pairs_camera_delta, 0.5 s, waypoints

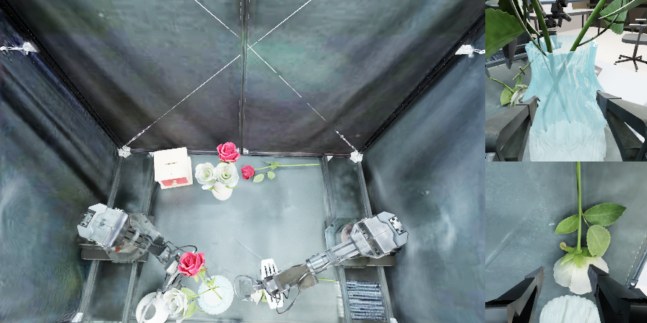R 94 452 939, -11 45 89, 15 89 -43, 43. L -138 447 896, 79 56 -24, -61 71 -35, 61. Camera 1149, 2 -44 -90

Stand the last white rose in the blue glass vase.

R: position x=+60 y=+27 z=+36 rotation rx=+1.7 ry=+11.1 rz=-8.0 grip=+1 | L: position x=+0 y=+0 z=+0 rotation rx=+0.0 ry=+0.1 rz=+0.0
